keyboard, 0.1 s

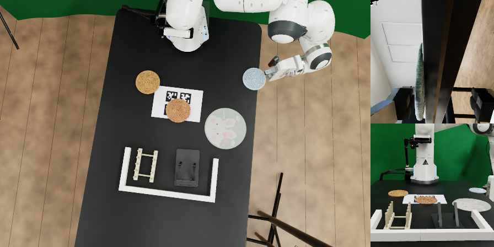R 361 1262 437, -97 2 -25, 1 100 4, 50. Camera 1242, 0 99 17, 100 0 0

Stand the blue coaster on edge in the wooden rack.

> a3 s1
